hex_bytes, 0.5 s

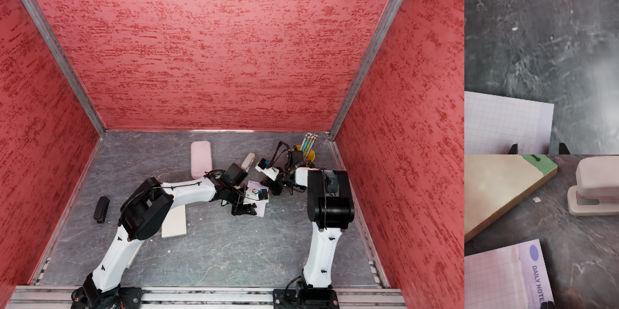R 145 857 550, -64 70 32, 46 1 89, 0. L 98 851 423, 67 74 -7, -9 -1 -100, 25. Camera 884, 1 77 63, 100 -2 0

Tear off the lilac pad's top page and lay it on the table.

7EA7F680D8077FB80AFFF7DF80E80B7FF7EB7FDBE0
